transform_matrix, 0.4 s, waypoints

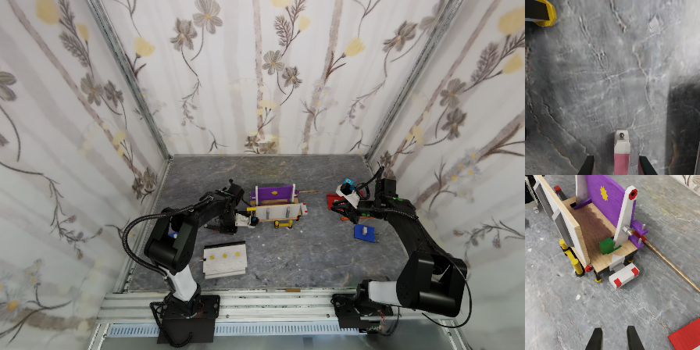R 307 -233 175, 40 71 -57, 87 -49 0, 18. L 282 181 34, 2 -2 -100, -100 0 -2, 31. Camera -127 63 893, 64 -2 -77, -1 -100 1
right matrix: 0.280 0.873 0.399 0.307 0.501 -0.488 0.715 -0.233 0.819 0.000 -0.574 0.175; gripper: 0.018
left matrix: -0.003 -1.000 0.025 0.282 -1.000 0.003 -0.021 0.181 0.021 -0.025 -0.999 0.034; gripper: 0.031

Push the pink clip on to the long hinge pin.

right matrix: 0.279 0.873 0.399 0.307 0.503 -0.487 0.714 -0.233 0.818 0.001 -0.575 0.175; gripper: 0.017
left matrix: 0.002 -1.000 0.002 0.278 -1.000 -0.002 -0.009 0.184 0.009 -0.002 -1.000 0.018; gripper: 0.032
